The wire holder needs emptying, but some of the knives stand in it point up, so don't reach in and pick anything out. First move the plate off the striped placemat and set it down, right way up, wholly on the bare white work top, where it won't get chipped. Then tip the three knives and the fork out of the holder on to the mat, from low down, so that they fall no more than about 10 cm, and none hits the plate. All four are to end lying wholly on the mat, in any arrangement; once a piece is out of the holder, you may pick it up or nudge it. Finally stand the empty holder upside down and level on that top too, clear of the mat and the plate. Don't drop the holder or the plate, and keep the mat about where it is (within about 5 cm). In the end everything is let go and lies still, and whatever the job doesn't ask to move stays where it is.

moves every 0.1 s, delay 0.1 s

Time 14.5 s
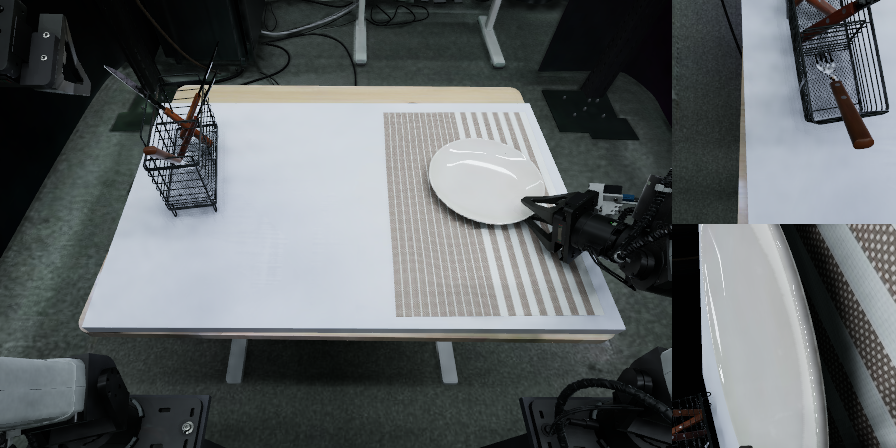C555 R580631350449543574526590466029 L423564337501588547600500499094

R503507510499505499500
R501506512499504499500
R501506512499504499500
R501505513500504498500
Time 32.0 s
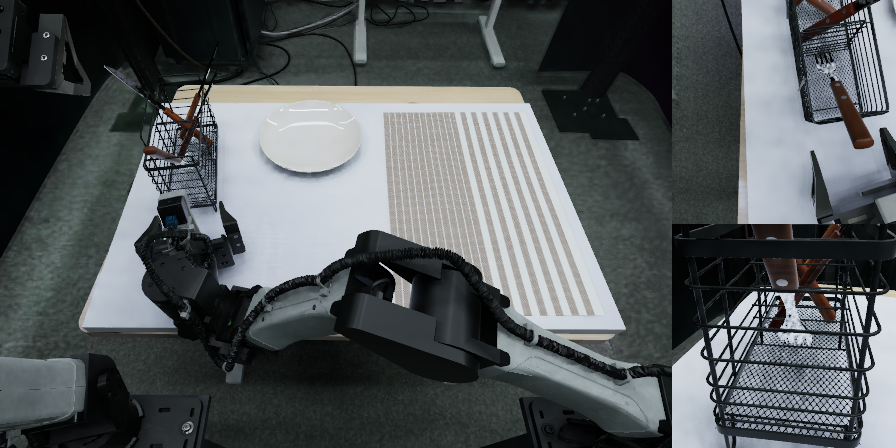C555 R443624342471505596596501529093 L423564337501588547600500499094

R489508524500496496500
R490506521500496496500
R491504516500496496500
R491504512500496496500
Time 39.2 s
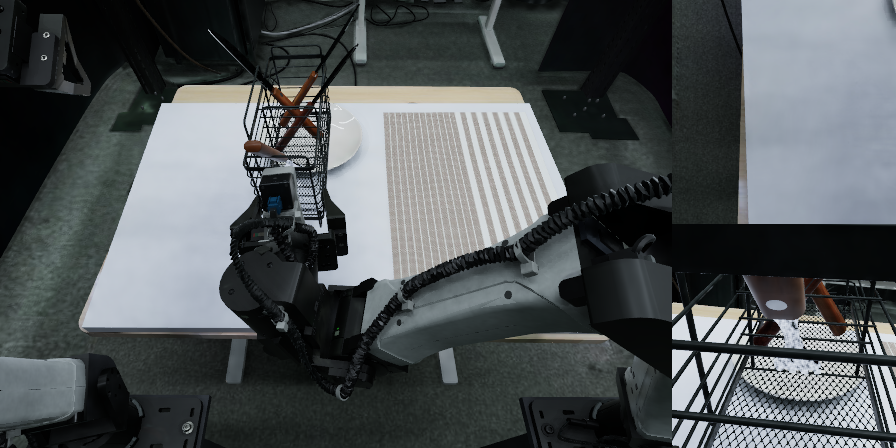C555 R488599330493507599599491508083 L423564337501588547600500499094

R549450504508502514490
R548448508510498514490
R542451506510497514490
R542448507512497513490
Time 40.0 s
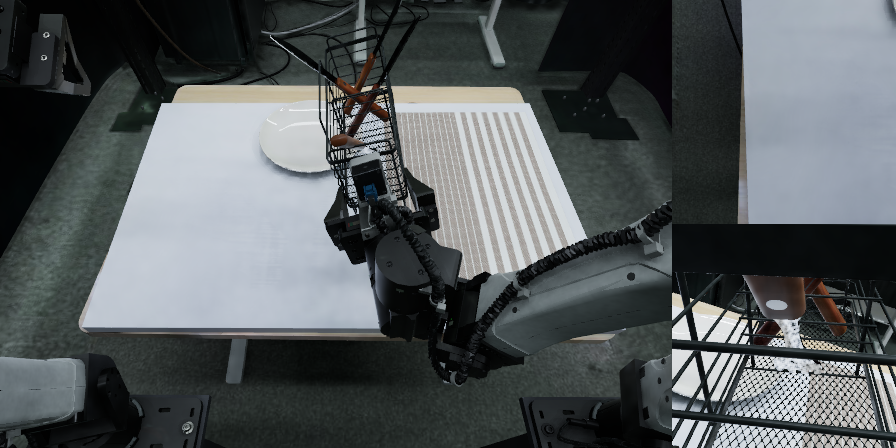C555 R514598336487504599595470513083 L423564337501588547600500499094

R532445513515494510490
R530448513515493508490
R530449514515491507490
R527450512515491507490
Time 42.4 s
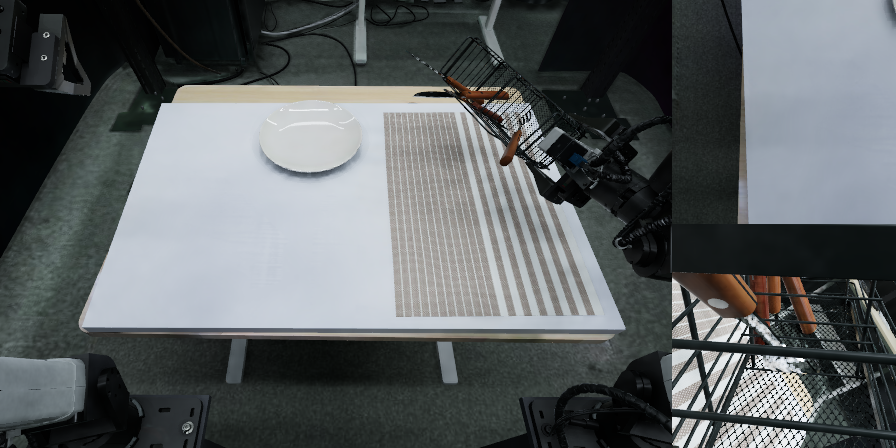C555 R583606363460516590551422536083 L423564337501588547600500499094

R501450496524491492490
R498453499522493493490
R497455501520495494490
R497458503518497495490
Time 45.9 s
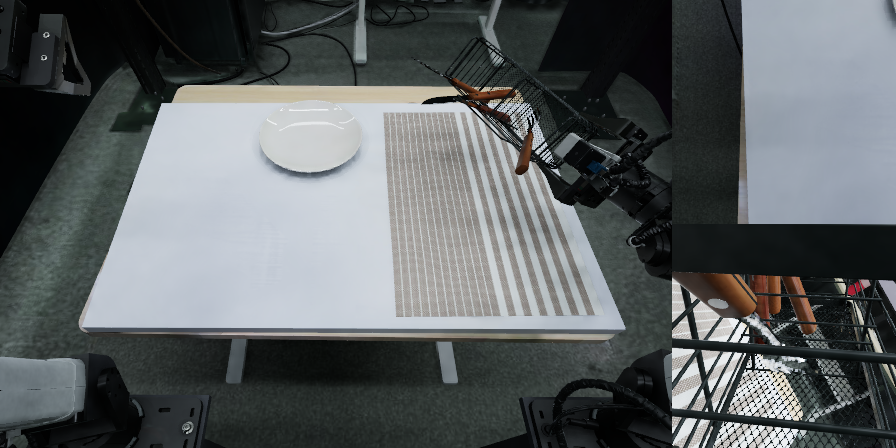C555 R585604361455513589547419535083 L423564337501588547600500499094

R500475502512500496490
R501475502512500496490
R501475502512500496490
R500475502512500496490
R500475502512500496490
R500475502512500496490
R500500500500500500490
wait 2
R500495501
R500492501504500499490
R500492501504500499490
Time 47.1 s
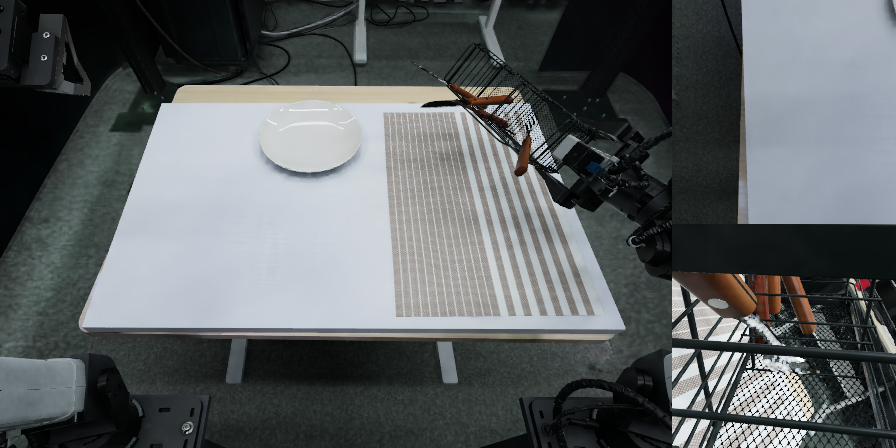C555 R585605361455515588548421538083 L423564337501588547600500499094

R500492501504500499490
R502483502511500494490
R504474503518500489490
R503472503523500483490
R504471502527499478490
R503478501527499474490
R502486499525499472490
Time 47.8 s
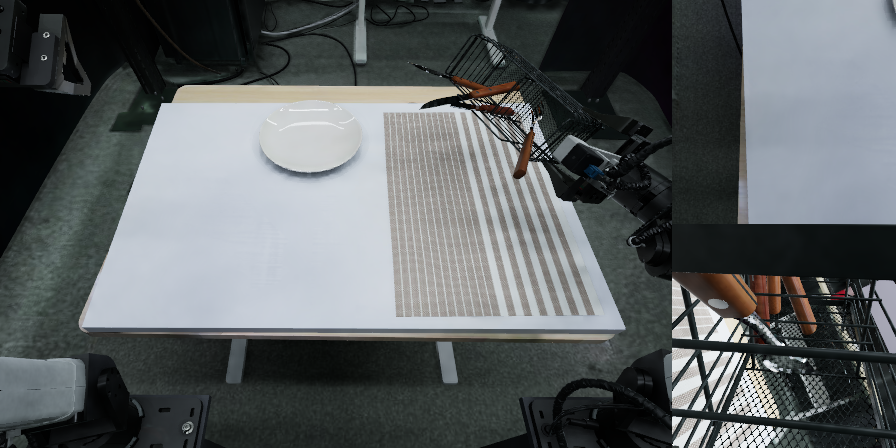C555 R586601362456509589538412527083 L423564337501588547600500499094

R501491497524499471490
R500493495523499470490
R499495493523499470490
R499496492522500470490
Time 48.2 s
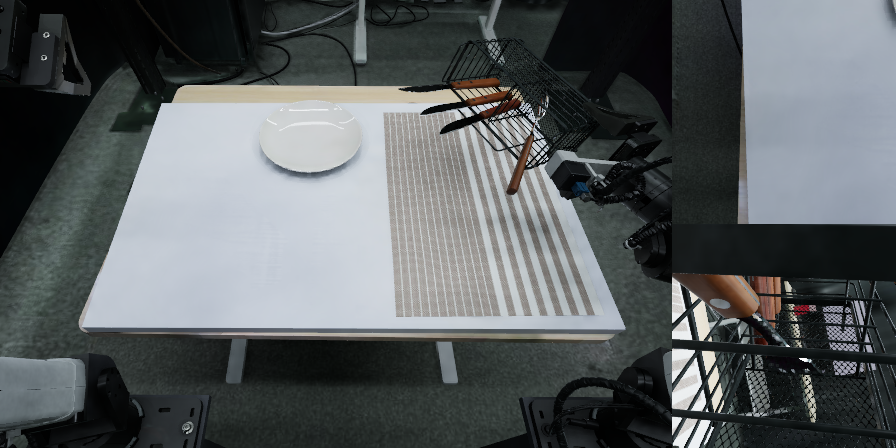C555 R587599363456503590512401509083 L423564337501588547600500499094

R498498492521500470490
R498498492521500470490
R501499497519500470490
R503501501517500471490
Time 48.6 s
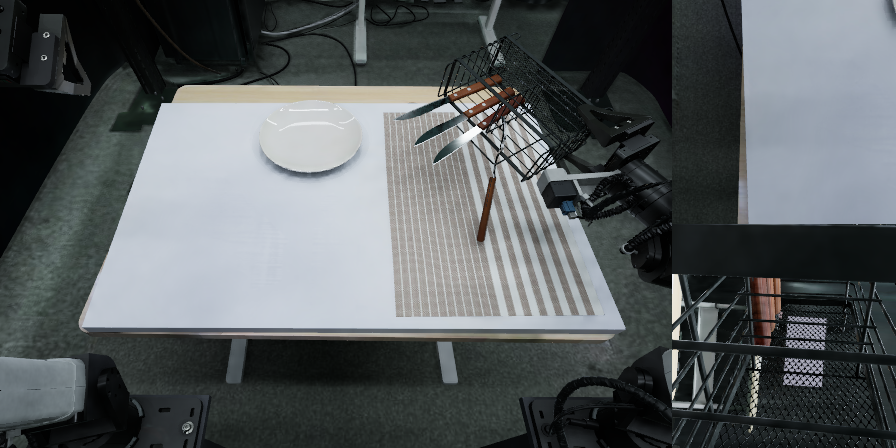C555 R587599362455500589490401495083 L423564337501588547600500499094

R511500510514499474490
R517497519513499476490
R525490526512500481490
R528489528509500486490
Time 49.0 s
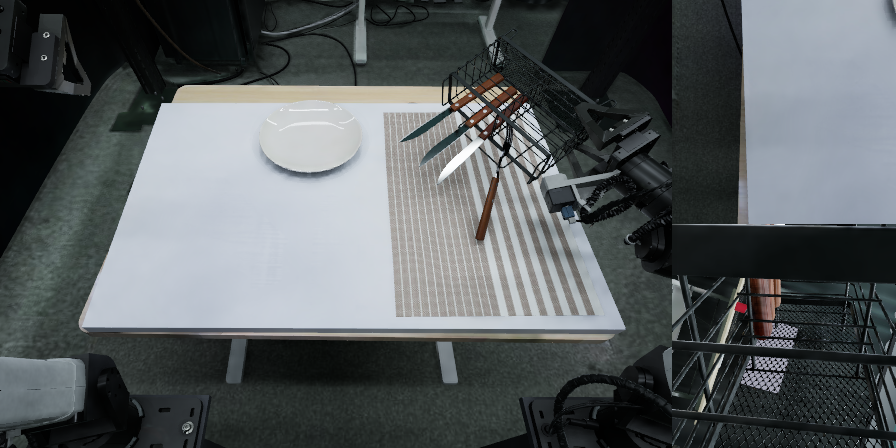C555 R590598366454499589468407483083 L423564337501588547600500499094

R522495520505500491490
R523490521504500493490
R524484523505500495490
R523469522507500494490
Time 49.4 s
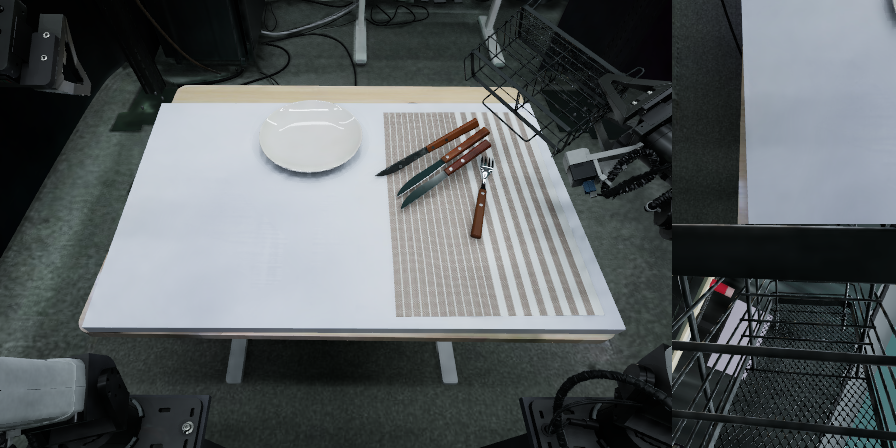C555 R598590374454495588458413473083 L423564337501588547600500499094

R523459518509502493490
R514480510503502496490
R506499504499502499490
R501512501496502501490
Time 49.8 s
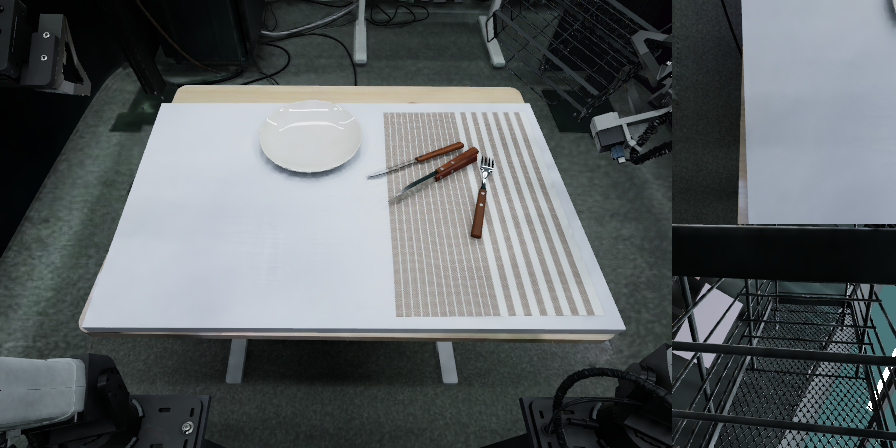C555 R604579380453489587454419464083 L423564337501588547600500499094

R501515500495502501490
R502517500495503501490
R502519500494503502490
R502521501494503502490
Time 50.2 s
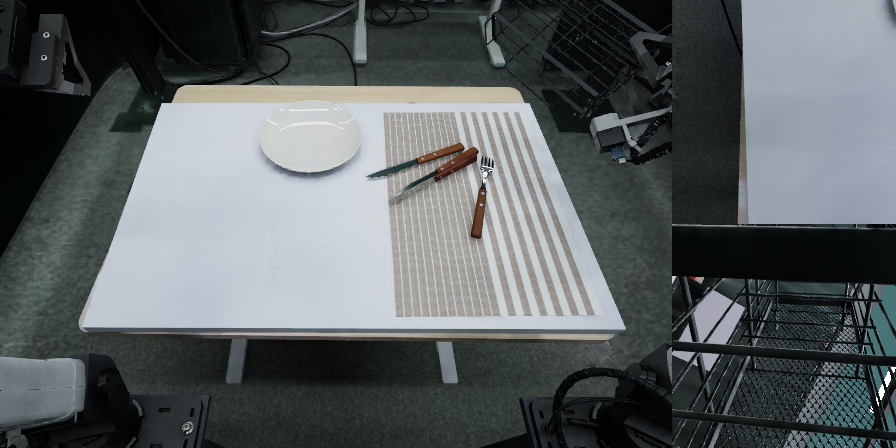C555 R604580380452490587454418465083 L423564337501588547600500499094

R502520500494503502490
R503520500495503501490
R503520500495504501490
R502519500495503501490
R502519500495503502490
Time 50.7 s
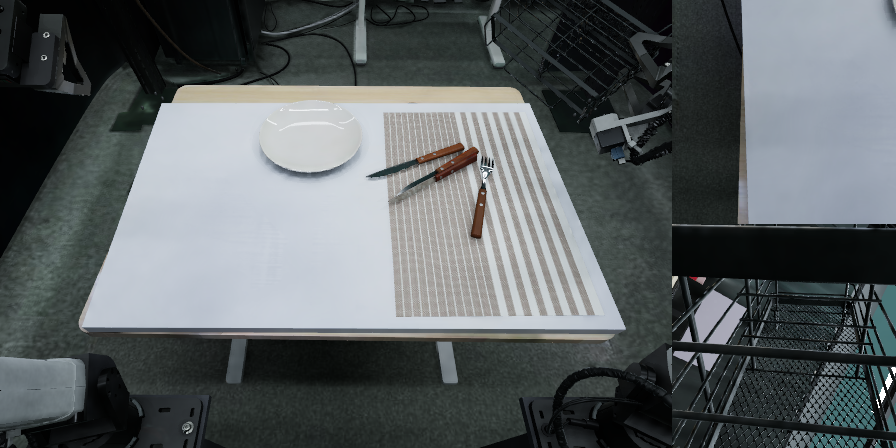C555 R604580380452490587454418465083 L423564337501588547600500499094

R503519500495504502490
R503519500495504502490
R503519500495504502490
R503519500495504502490
R503519500495504502490
R504516501496503501490
R504511502497503501490
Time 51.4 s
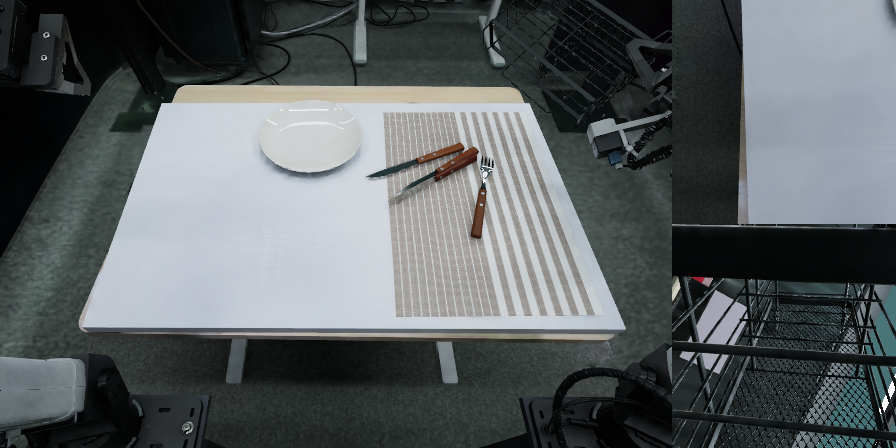C555 R604582379453492588455417468083 L423564337501588547600500499094

R503508502498502500490
R503507502
R502506502
R502506502
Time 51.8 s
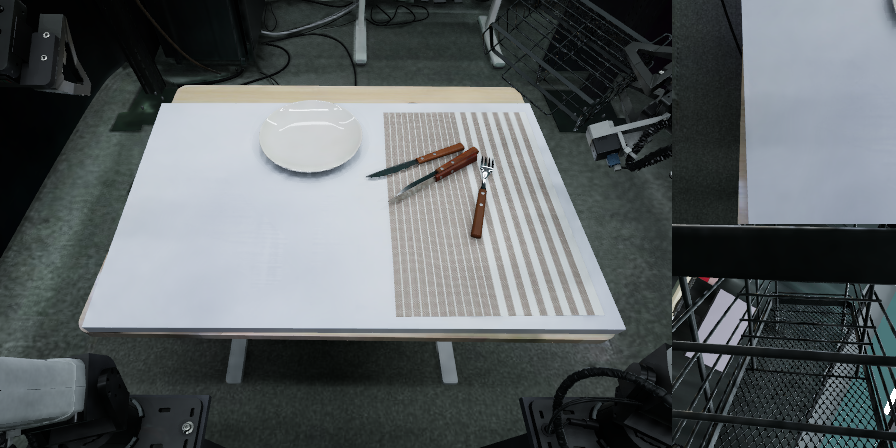C555 R604583379454492588454417469083 L423564337501588547600500499094

R502505502
R502505501
R502505501
R502505501
R502505501
R502505501
R502505501
R502504501
R501502501
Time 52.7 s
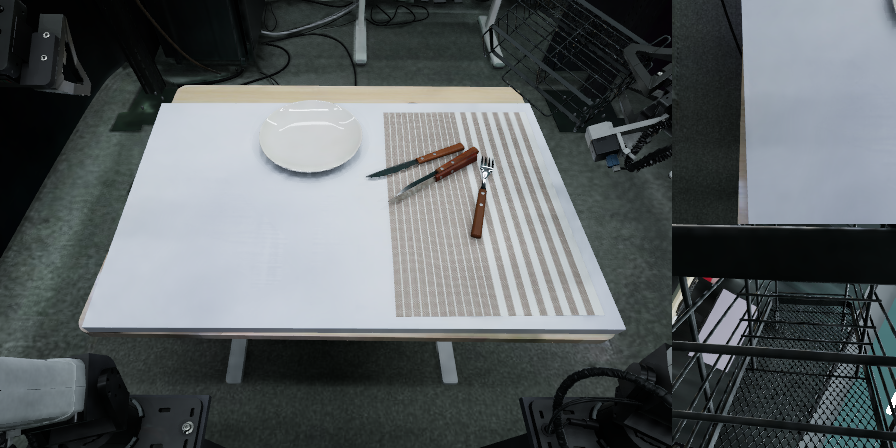C555 R605584379454493589454416470083 L423564337501588547600500499094

hold
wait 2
R492505511496504503490
R483510523493507506490
R480511526492508507490
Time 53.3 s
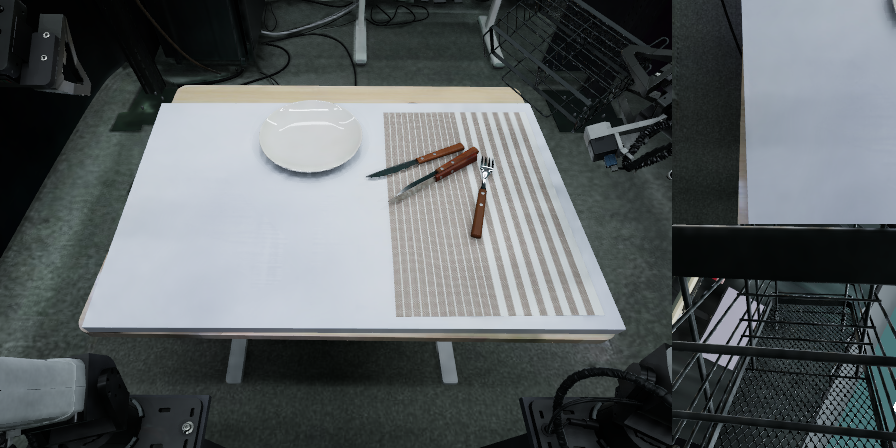C555 R604586381456495590455415473083 L423564337501588547600500499094

R474509528493509506490
R476504529494511505490
R474499531496513505490
R470492529498513504490
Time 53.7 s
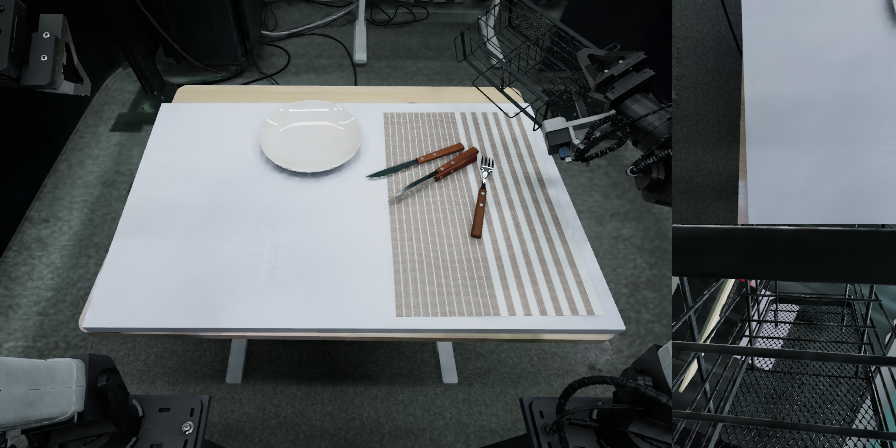C555 R594593388463503593458410486083 L423564337501588547600500499094

R468486526500513503490
R470480523501513503490
R469473513503513501490
R469467504504514500490
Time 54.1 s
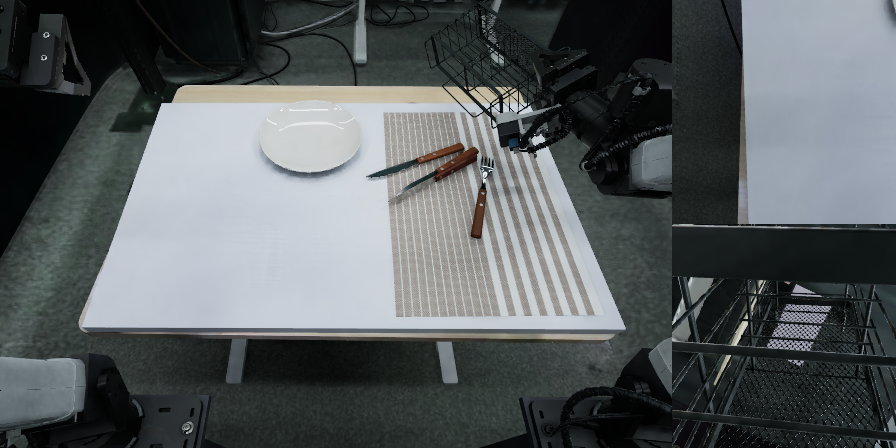C555 R581598394473512596457410499083 L423564337501588547600500499094

R471462498505513500490
R472452488507512498490
R474444481510512497490
R474443475510513497490
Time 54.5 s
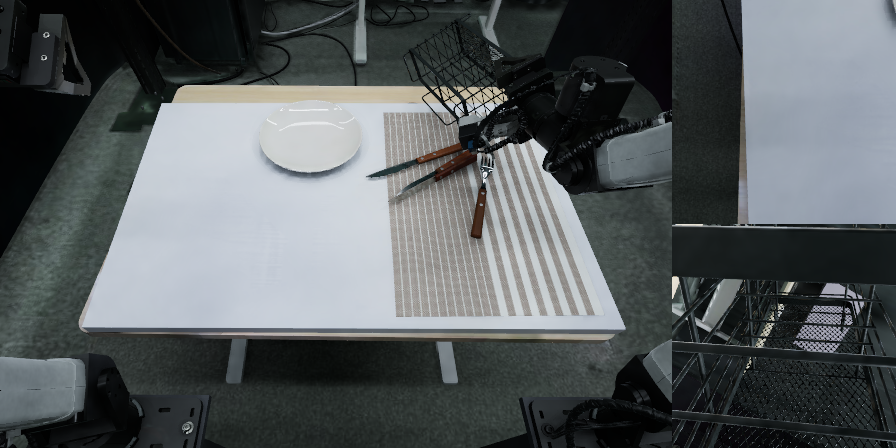C555 R569600392484522596453413512083 L423564337501588547600500499094

R474449471508513496490
R476456469506513495490
R482461470505513495490
R482466471504515493490
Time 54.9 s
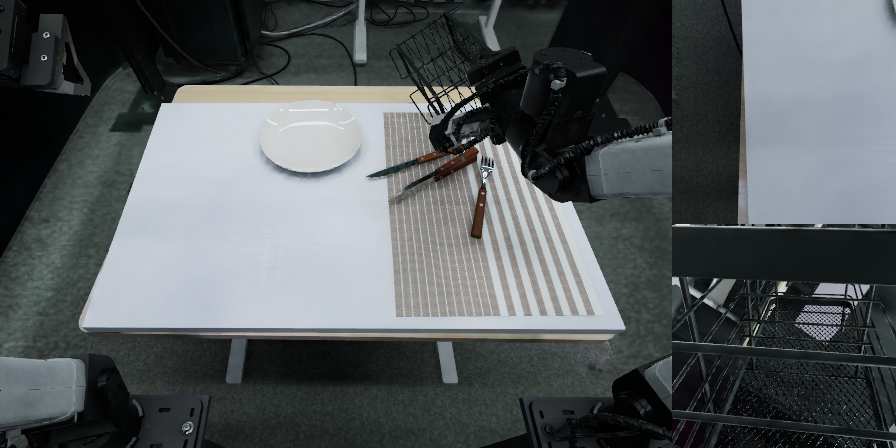C555 R558593383494523597447417516083 L423564337501588547600500499094

R480470472503516492490
R484471478503514494490
R483467480504514492490
R482461481506515491490
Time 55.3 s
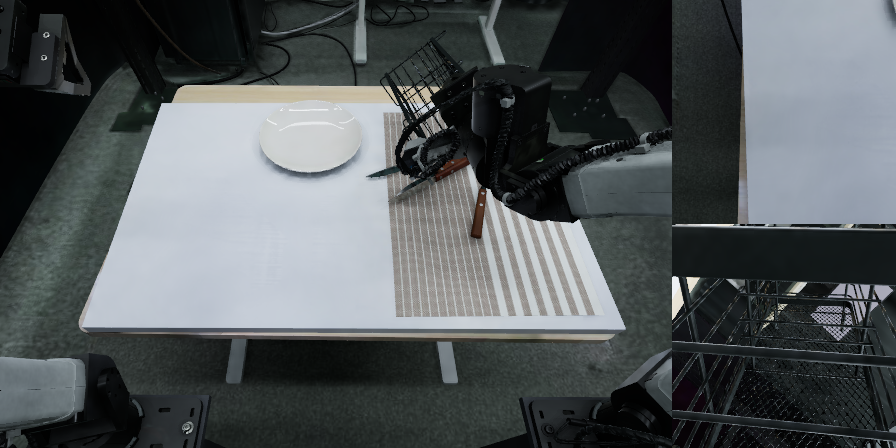C555 R549596373506530595437427527083 L423564337501588547600500499094

R484460484508514493490
R481463479508513491490
R484470475506514489490
R487475476505514488490
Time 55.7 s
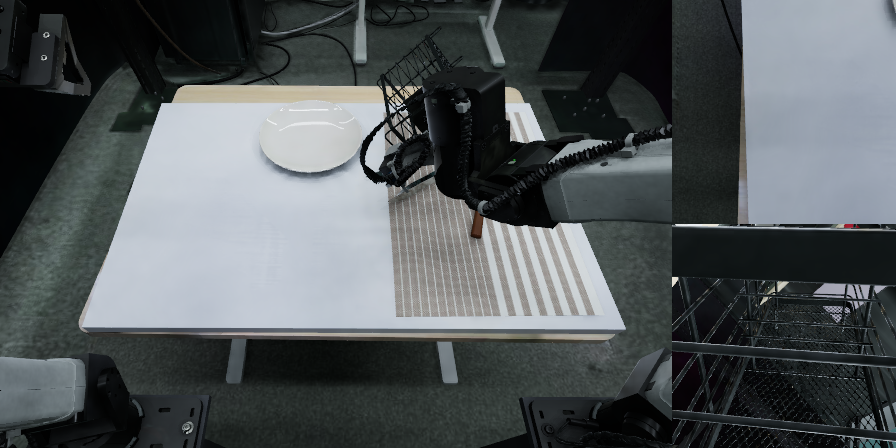C555 R541590366518526595430435531083 L423564337501588547600500499094

R487475473506513487490
R488473470507513486490
R491473471507512487490
R487475469506509486490
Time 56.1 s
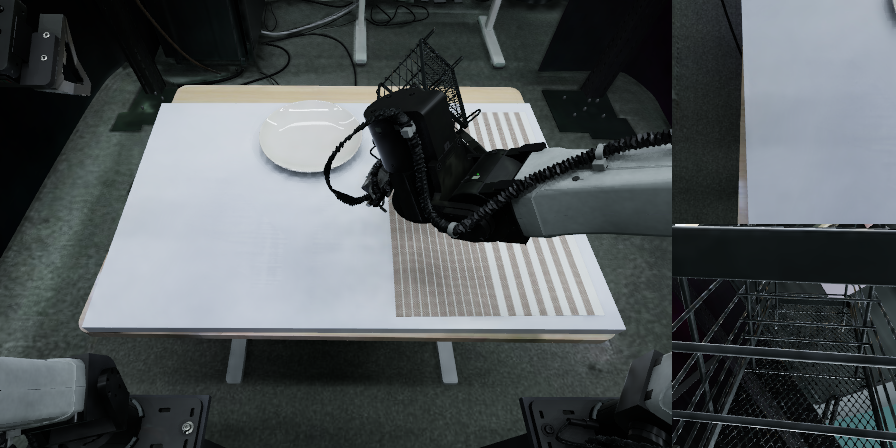C555 R534587357527520594422447534083 L423564337501588547600500499094

R486480467506507484490
R489484472505506486490
R487491472503502485490
R485495472502500484490
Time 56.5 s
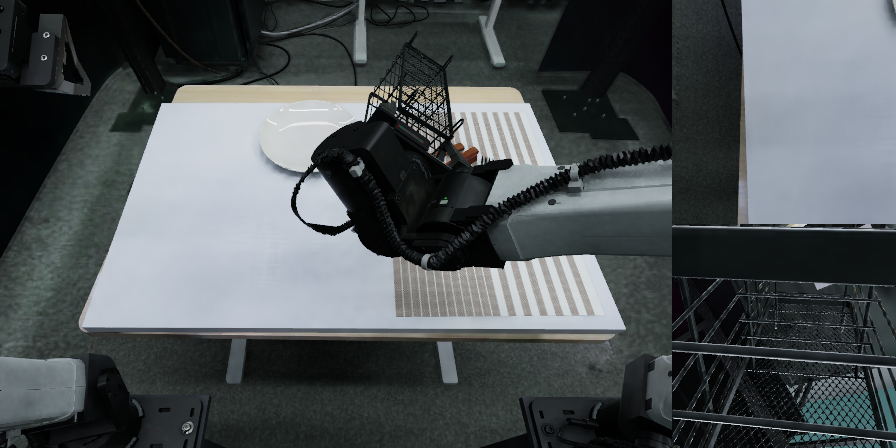C555 R526585347529515595415458532083 L423564337501588547600500499094

R487495475502499486490
R484497472502497484490
R484497470502496483490
R489495474503498484490
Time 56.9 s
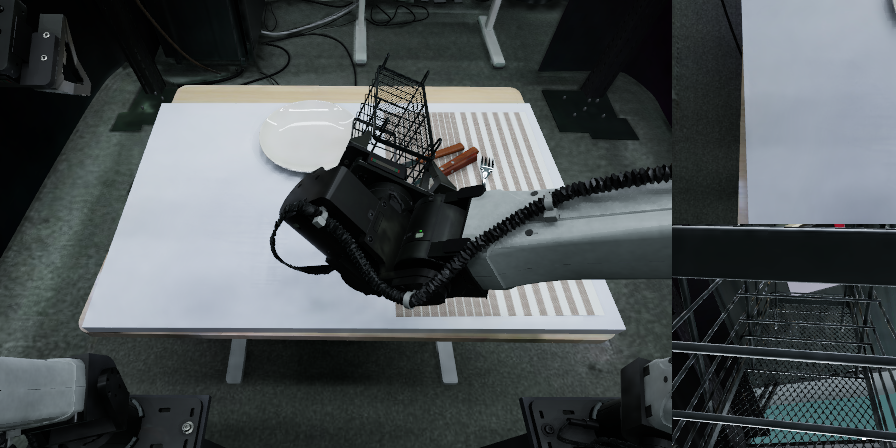C555 R519589339523514596408471526083 L423564337501588547600500499094

R488495472503496482490
R489495469504495480490
R493492475505497483490
R491495473506496481490
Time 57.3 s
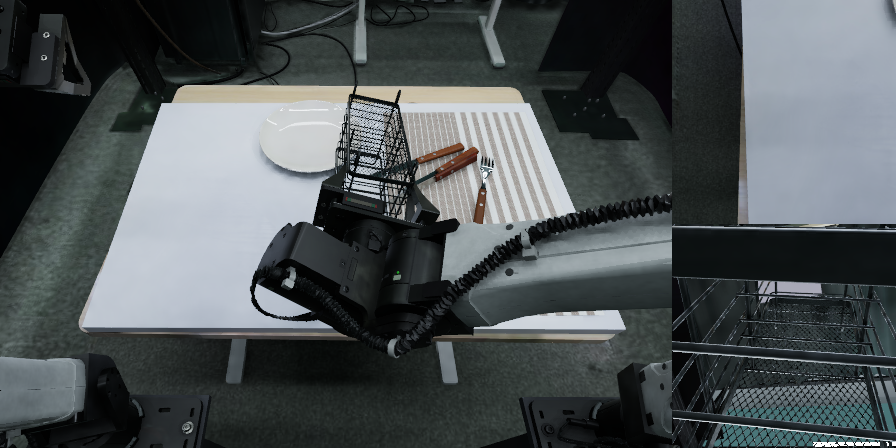C555 R513592330514514598402485516083 L423564337501588547600500499094

R491496471508495480490
R496492478508497483490
R497501481509498484490
R500511486509500484490
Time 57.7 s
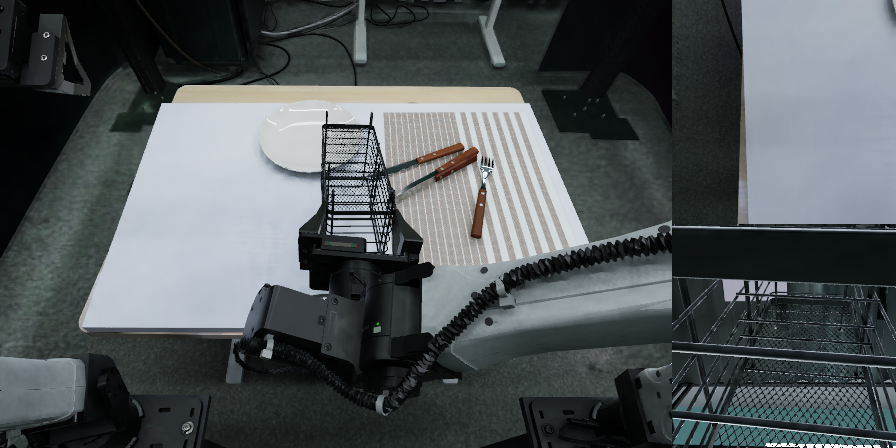C555 R507596321506514599400497506083 L423564337501588547600500499094

R502512490509501485490
R505515492509501487490
R507512494509501490490
R508512496509502490490
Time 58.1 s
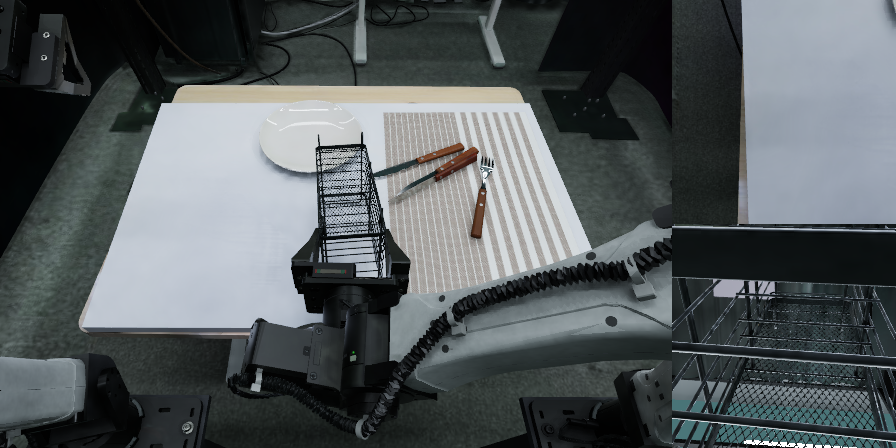C555 R506604319505512599400505505083 L423564337501588547600500499094

R508516497507501489490
R508518497505501489490
R509519498503500488490
R509518498501500488490
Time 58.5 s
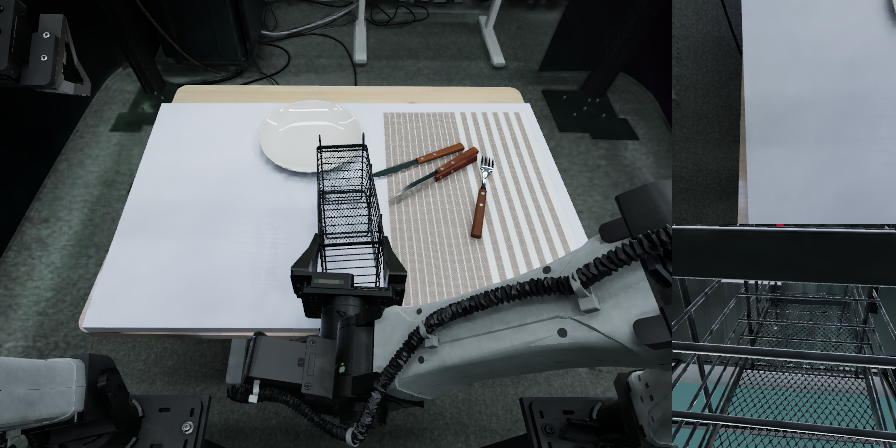C555 R506606318507506600400504507083 L423564337501588547600500499094

R506510498500500490490
R503502498499500492490
R503502498499500492490
R503502498499500491490
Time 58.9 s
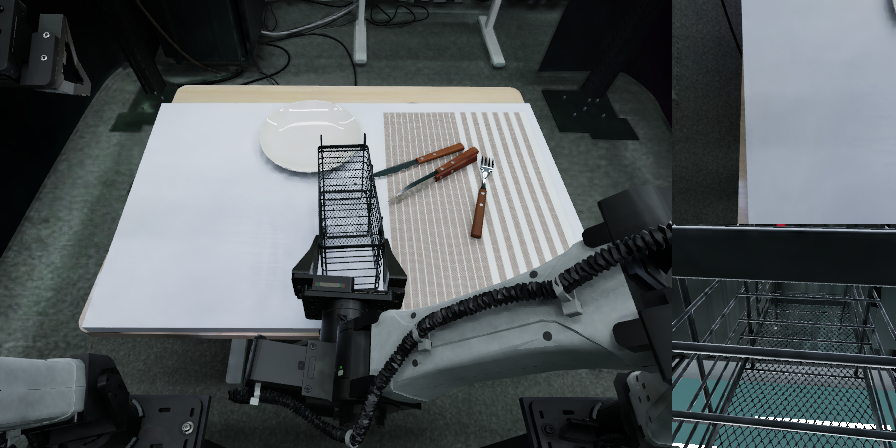C555 R506607318507504600400503507083 L423564337501588547600500499094

R502502499499500491490
R503502498499499491490
R503502498499499491490
R503502498500499491490
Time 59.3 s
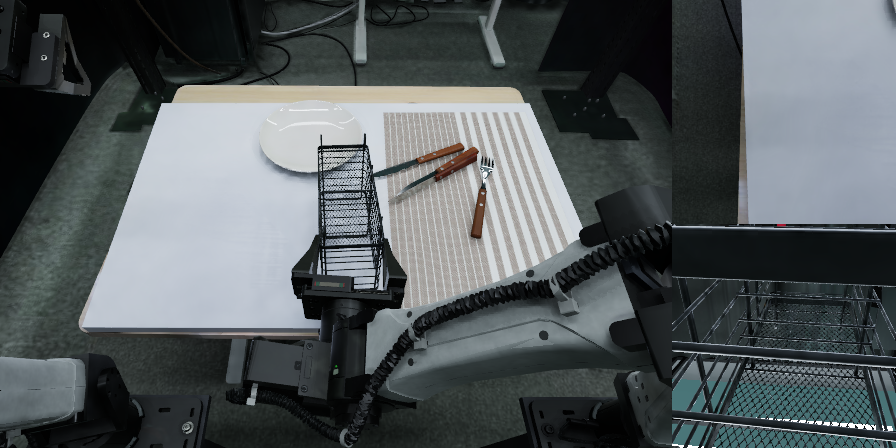C555 R506607318507505600400502507083 L423564337501588547600500499094

R503502498500499491490
R503503498499499491490
R505503498499499490490
R505503498499499490490
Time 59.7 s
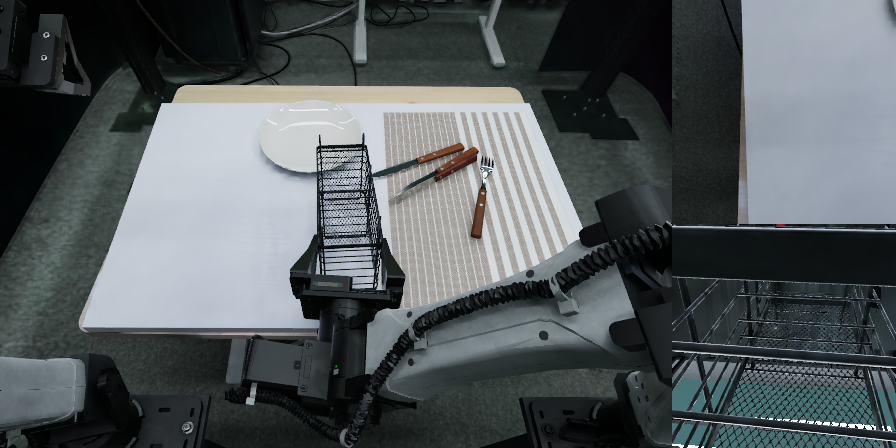C555 R505607318507505600400503507083 L423564337501588547600500499094

R506503498499500491490
R506503498499500491490
R506502498499500491490
R506502498499500491514
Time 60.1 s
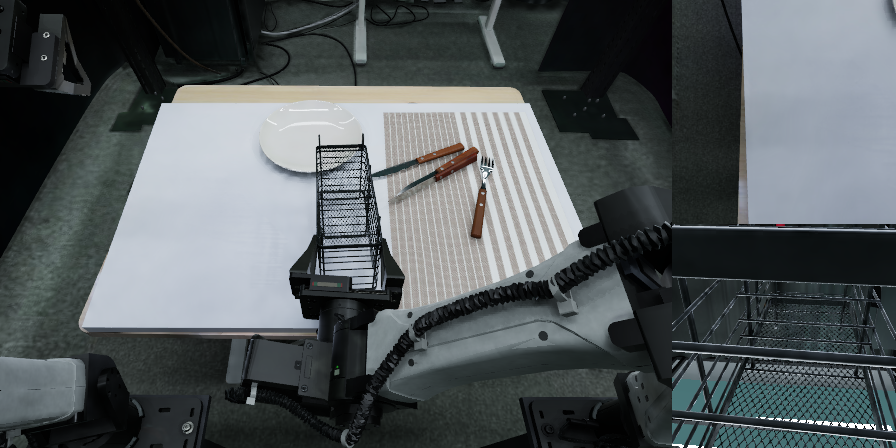C555 R505607318507505600400502507083 L423564337501588547600500499094

R505502498499499490512
R504502498500499490511
R504502498500499490500
R504502498500499490500
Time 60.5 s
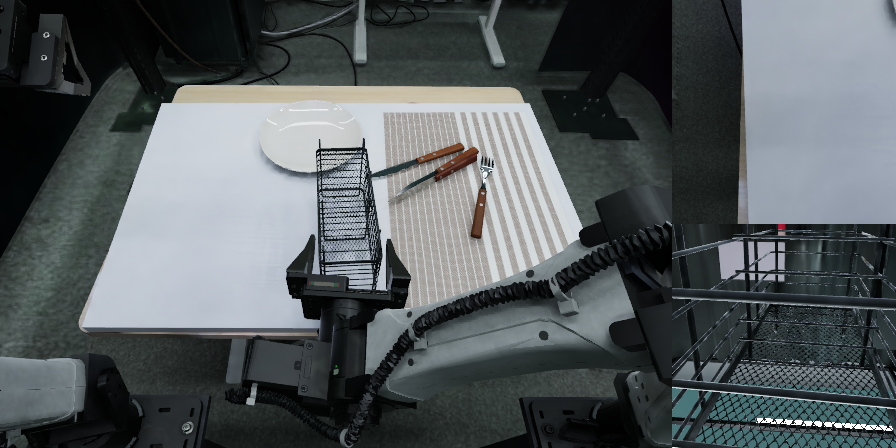C555 R505607318507505600400502507093 L423564337501588547600500499094

R505502498500499490500
R505498498499499491500
R504493497499499492500
R503480496498498495500
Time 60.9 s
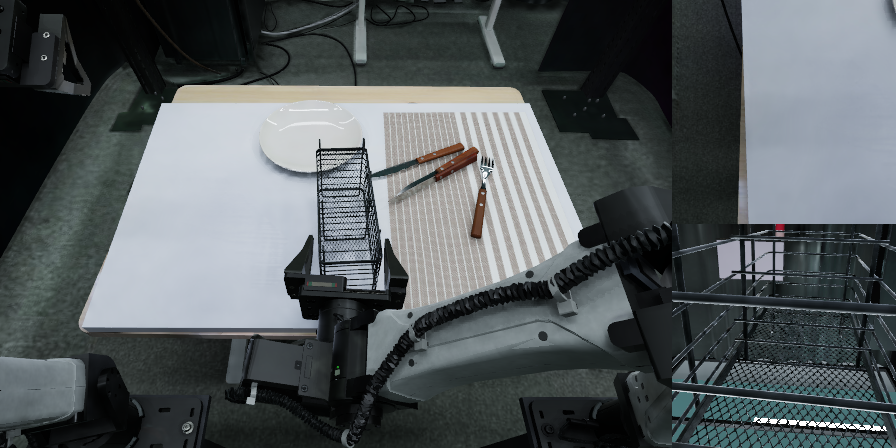C555 R505607318507505600400503507093 L423564337501588547600500499094

R501468494497498498500
R502453491495496500500
R503445488493495499500
R510445486491494497500
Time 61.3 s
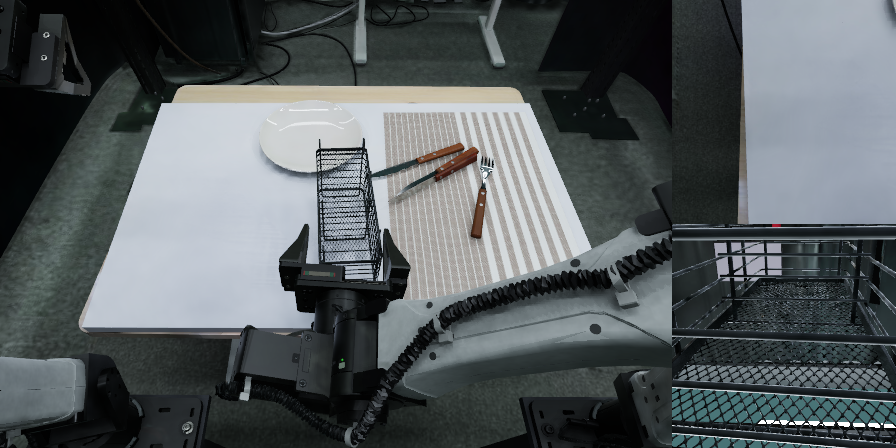C555 R504598318505507600400498505093 L423564337501588547600500499094

R515449486490493494500
R518463489491494490500
R518474491492495489500
R513488493494496488500
